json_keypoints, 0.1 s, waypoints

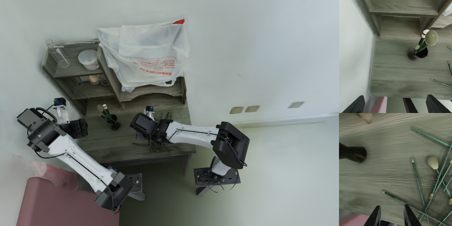R 208 99 113, 41 38 -83, 2 -91 -40, 31. L 186 341 274, 56 5 -83, 9 -100 0, 77. Camera -152 -14 965, 47 -2 -88, -8 -100 -2
{"right": {"points": [158.5, 53.1, 212.8, 206.9, 121.9, 123.5, 208.2, 75.3, 102.8]}, "left": {"points": [118.2, 335.0, 372.6, 189.9, 292.4, 273.5, 181.3, 389.5, 273.5]}}

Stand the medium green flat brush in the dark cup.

{"right": {"points": [160.2, 37.0, 204.6, 195.5, 88.0, 98.6, 181.9, 39.9, 83.7]}, "left": {"points": [117.3, 334.8, 371.9, 189.1, 291.6, 273.1, 181.4, 389.0, 273.2]}}
